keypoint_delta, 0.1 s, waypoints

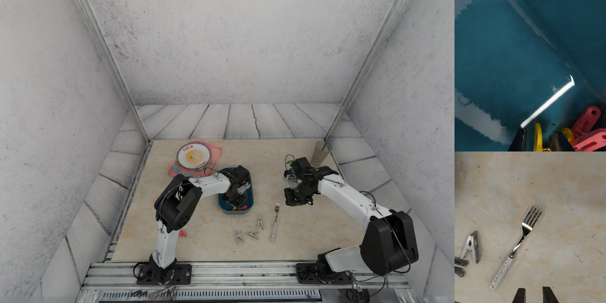R 262 759 385, -18 98 10, 97 16 19, 16. L 41 853 429, 22 97 8, 74 -12 -66, 20. Camera 879, -1 74 67, 100 1 0

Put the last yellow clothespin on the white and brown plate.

R500500500504501500495499499 L500508502484502511513498485
